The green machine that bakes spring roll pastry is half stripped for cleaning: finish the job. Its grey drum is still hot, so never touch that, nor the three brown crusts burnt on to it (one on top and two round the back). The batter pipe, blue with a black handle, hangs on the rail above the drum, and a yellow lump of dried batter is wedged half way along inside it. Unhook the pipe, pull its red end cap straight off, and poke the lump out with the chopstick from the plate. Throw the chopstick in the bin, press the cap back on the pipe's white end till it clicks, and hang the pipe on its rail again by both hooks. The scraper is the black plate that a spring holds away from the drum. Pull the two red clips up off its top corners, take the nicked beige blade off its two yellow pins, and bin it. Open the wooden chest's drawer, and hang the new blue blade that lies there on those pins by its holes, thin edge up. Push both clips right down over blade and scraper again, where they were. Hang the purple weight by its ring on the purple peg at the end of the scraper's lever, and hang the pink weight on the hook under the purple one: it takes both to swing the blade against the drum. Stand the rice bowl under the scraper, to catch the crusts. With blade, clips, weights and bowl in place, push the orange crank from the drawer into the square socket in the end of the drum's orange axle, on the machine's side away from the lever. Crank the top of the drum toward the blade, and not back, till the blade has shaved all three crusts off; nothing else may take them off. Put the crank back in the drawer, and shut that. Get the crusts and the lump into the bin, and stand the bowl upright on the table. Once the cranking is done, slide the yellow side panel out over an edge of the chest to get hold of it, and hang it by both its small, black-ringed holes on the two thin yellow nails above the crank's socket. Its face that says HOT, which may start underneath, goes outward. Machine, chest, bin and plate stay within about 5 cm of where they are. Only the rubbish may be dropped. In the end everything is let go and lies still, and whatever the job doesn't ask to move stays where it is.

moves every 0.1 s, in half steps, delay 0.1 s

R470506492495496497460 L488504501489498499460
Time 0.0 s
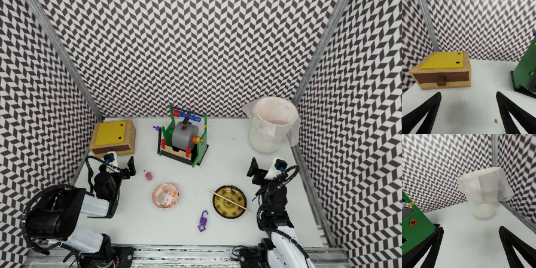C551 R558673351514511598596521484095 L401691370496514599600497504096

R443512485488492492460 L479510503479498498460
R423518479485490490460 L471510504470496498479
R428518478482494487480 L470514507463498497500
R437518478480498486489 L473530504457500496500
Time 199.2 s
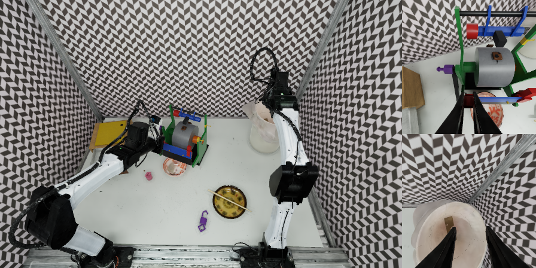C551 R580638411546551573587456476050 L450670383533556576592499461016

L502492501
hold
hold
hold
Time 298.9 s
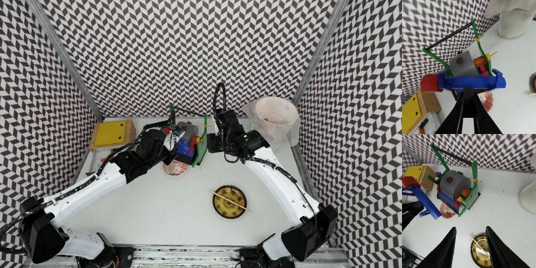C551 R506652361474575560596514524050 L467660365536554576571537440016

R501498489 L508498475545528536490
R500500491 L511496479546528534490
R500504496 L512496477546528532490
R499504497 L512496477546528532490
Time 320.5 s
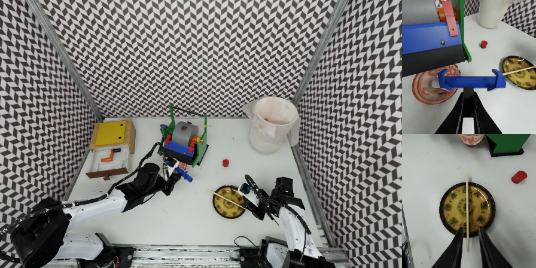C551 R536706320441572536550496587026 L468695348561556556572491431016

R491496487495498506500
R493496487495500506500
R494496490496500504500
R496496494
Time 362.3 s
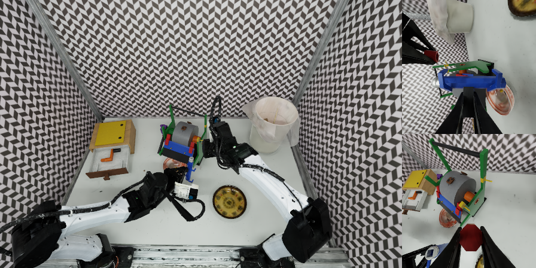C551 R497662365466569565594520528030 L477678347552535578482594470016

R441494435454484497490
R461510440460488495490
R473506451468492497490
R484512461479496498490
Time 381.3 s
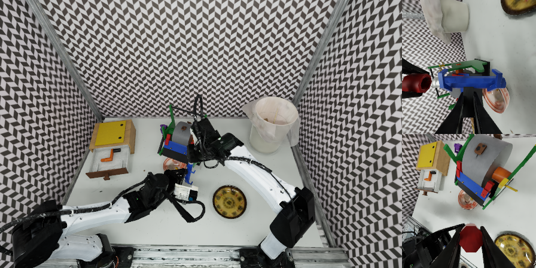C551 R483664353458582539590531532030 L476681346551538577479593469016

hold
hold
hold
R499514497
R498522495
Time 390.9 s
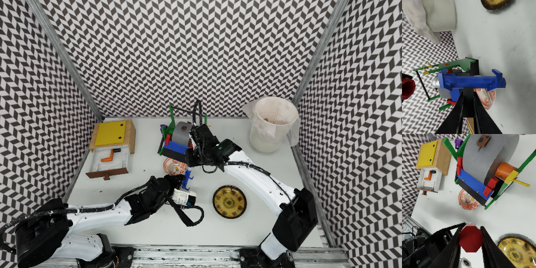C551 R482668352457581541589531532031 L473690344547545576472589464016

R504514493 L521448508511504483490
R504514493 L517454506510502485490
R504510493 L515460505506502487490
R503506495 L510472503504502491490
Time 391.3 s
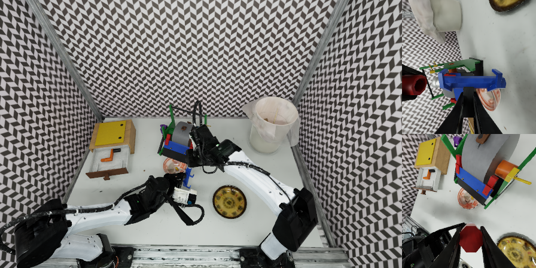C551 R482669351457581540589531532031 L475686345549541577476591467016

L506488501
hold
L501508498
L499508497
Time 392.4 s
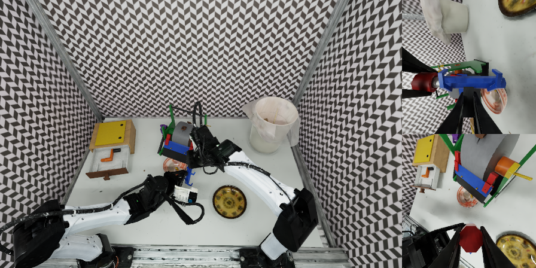C551 R483669351458582539590531532031 L476682345552537577479593469016

R501482512 L498506499
R501486512 L498506499
R501486512 L498506499
R501486512 L498504499
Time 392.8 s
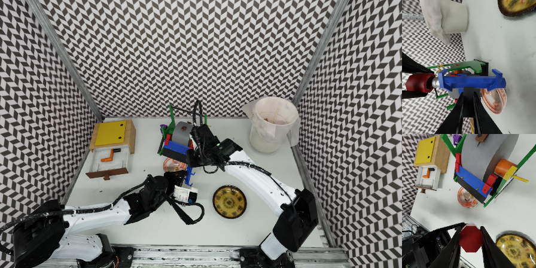C551 R483668351458582539590531532031 L476683345552537577479593469016

R501486512 L500504500
R501488512
R501496507
R500502504
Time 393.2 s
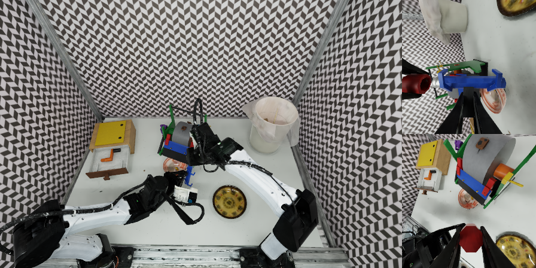C551 R483666352458581541589531532031 L476683345551538577479593469016

R499506502
R499504502
R499506502
R497506501
R497506501
R497506501
R498504499
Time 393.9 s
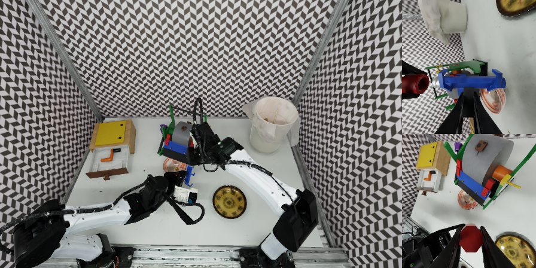C551 R483666352458581541590530532031 L476683345551538577479592469016

R500502500
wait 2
R499508497
R497516496
R498520495499500502490
R500526496
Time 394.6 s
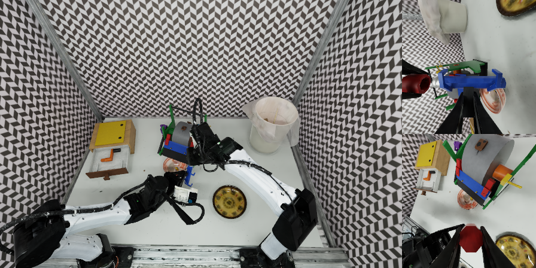C551 R483667352458581541590530532031 L476683345551538577479592469016

R500520496
R499508497
R496508496
R495514493
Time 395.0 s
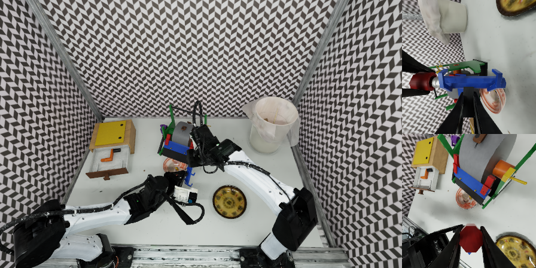C551 R483670352459582540590529532031 L476683345551538577479592469016

R497514492
R497512492
R496514489 L500496500
R496514489 L500494500
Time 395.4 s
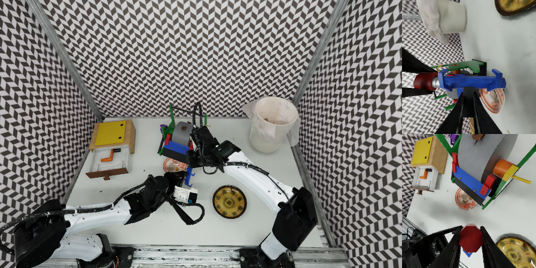C551 R483672352459581541590530532031 L476684345551539577478592468016

R496516485 L500492500
R496516482 L502488501
R496516480 L504488502
R496516480 L503486504504500496490
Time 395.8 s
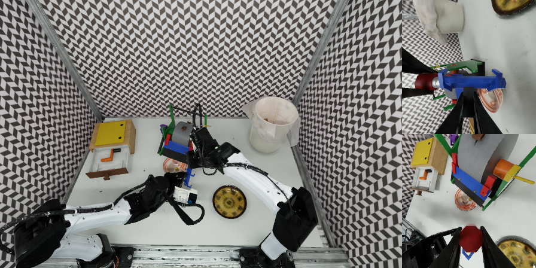C551 R483673353459581542590529532031 L476685345550541576476591467016

R496514480 L503486504504500496490
R497516479495500502490 L504486502504500496490
R497516479493500501490 L504486502504500496490
R499516479493500501490 L504486502504500496490
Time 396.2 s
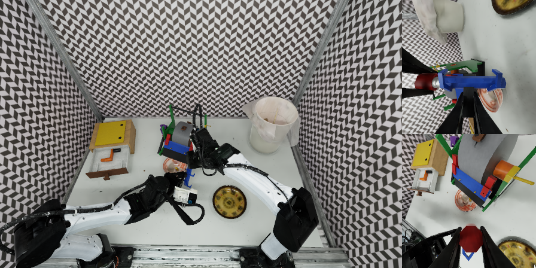C551 R482673353458580543590530532031 L475685345550541576476591467016

R499516479493498501490 L503486504503500495490
R501514480492498498490 L503488504
R500514482492498498490 L503486504
R499514484492496498490 L504486502504500496490
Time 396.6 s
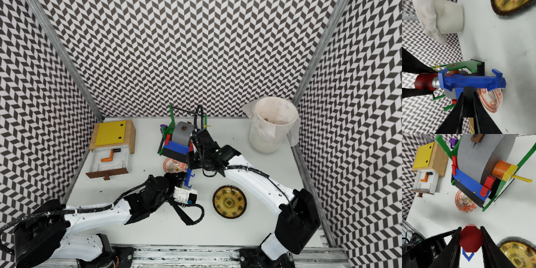C551 R482673353458579545590530531031 L476685345551541576476591467016

R499514484493496496490 L503486504
R501514485493496496490 L503486504
R500512487493496496490 L503486504
R501510489495498497490 L504484504503500495490
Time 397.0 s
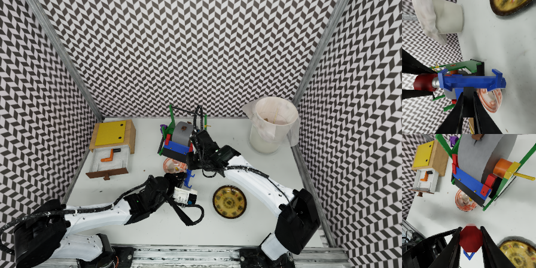C551 R482673352458579544590530531031 L475686345551541576476591467016

R501510489495498497490 L503484504503498495490
R501510489495498497490 L503484504503498495490
R504502493495498497490 L503484504503498495490
R504492496495498497490 L503486504
R506484496495496497490 L503486504
R506478501 L503488504
R506486501 L498494504
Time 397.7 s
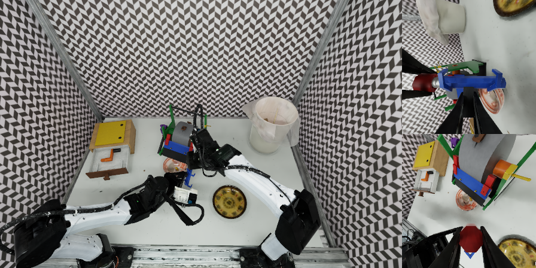C551 R483671351458580543590530531031 L476684345552538577478592469016

R506492505
R504492513 L493522496494500508490
R504494513 L493524496493500510490
R504494513 L493524496493500510490
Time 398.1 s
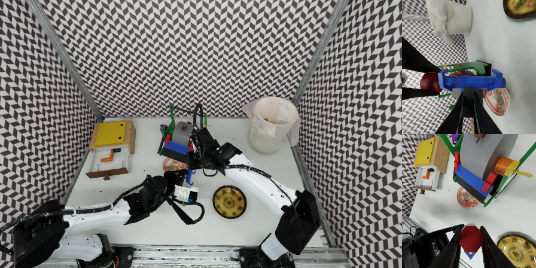C551 R483671350458581541590531531031 L477681345553534578482594471016

R504494513 L493524496493500510490
R504494513 L493524496496500509490
R503494513 L493522496496500509490
R503492513 L493522496496500507490
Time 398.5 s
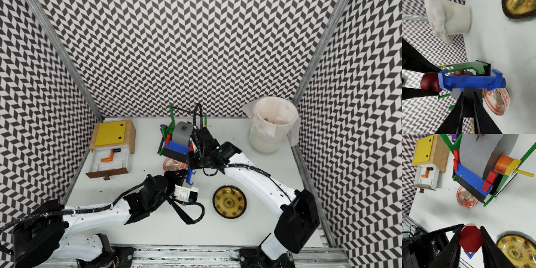C551 R483671350458582539590531532031 L477681345553535577481594470016

R501490512505502503490 L493520496496500507490
R499488511505502503490 L495518497497500505490
R500488509505502503490 L495518497497500505490
R500490509505502503490 L495518497497500505490
R500490509505502503490 L495518497497500505490
R500490509505502503490 L495518497497500505490
R500490509505502503490 L495518497497500505490
R498490508505502503490 L495516497497500505490
R498490508 L495516497497500505490
R499490506 L495516497497500505490
R499490506 L495516497497500505490
R499492506 L495516497497500505490
R499492506 L495516497497500505490
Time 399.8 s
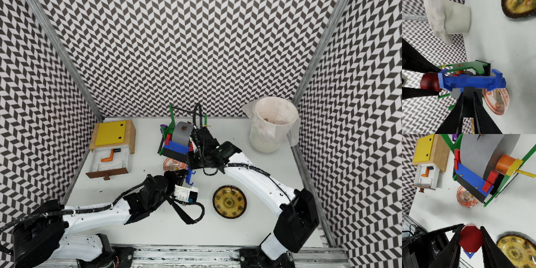C551 R483671350458582539589531533031 L477681345553535577481594470016

R500492504 L496516496497500505490
R500494504 L496516496497500505490
R500494504 L497516496497500505490
R500494504 L497514496497500505490
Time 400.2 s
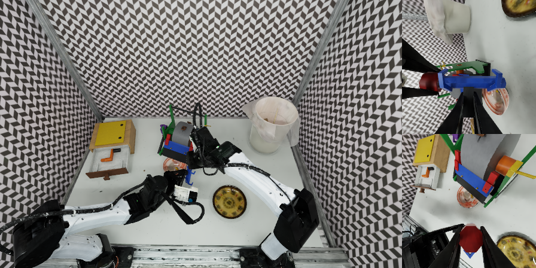C551 R482671351457581540589531533031 L476682345552536578480593470016

L505502498
R502502492 L514480503504502493490
R501502489 L515472505504502491490
R501504489 L515472505504502491490
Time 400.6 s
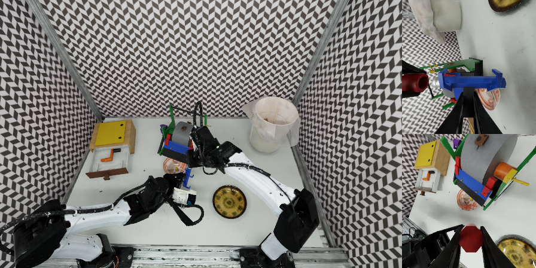C551 R482670352457580542590531532031 L474687345549542577475591466016

R500506491 L515472505504502491490
R500506491 L513474504504502491490
R502508492 L512478504504502493490
R501506494 L508486502503502495490
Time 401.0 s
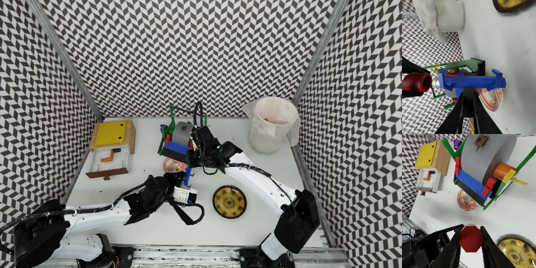C551 R483669352457580542590531532031 L475685345550539577477592468016

R500504496 L504494500
R499504497
hold
hold
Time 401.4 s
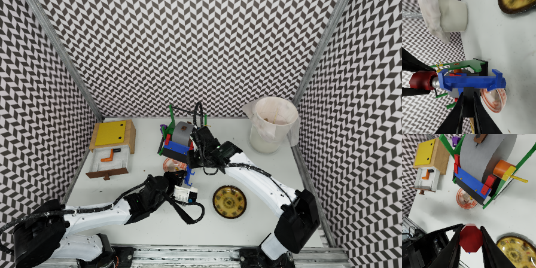C551 R483670351458581541590530532031 L476683346550538578479593469016

hold
R496502498
R495504497
R495508497498498499490
R496512498
R496516496
R496520496
R494524495
R492524494
R492520494500502500490 L500498500
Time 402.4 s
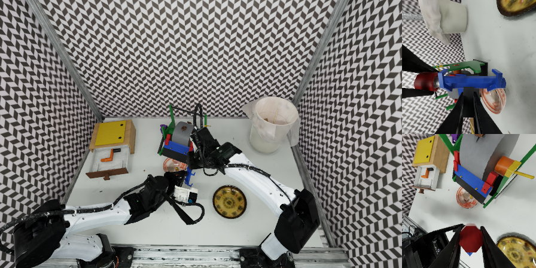C551 R483672351458581540589531533031 L476683345551538577479593469016

R493516496 L499494502
R495516493 L501486503504498496490
R496518491496500498490 L502478505505498494490
R497520487495498497490 L504472506507498490490
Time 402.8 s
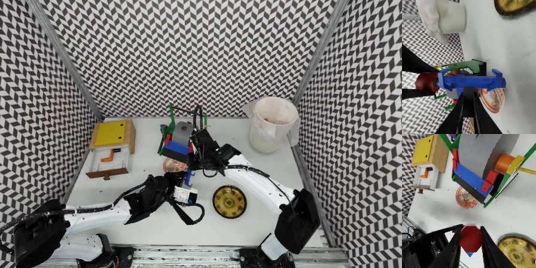C551 R482673350458581541590531532031 L476684345551539577478592468016

R497522487493498496490 L504470509507498490490
R498524486492498494490 L504464509508498488490
R499526484492498494490 L507460508509498487490
R499526484492498494490 L507460508509498487490
R499526484492498494490 L507460508509498487490
R501526485492498494490 L507460508509498487490
R501526485492498494490 L507460508509498487490
R501526485492498494490 L507462508509498487490
R501526485492498494490 L507462508508498488490
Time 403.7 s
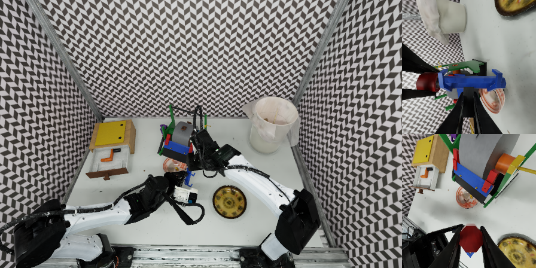C551 R482673350458581541590531532031 L476683345551538577478592469016

R502522487491500496490 L504470506507498490490
R502522487493498496490 L504470506507498490490
R501522489493498496490 L504470506506498492490
R502522487493498496490 L504470506506498492490
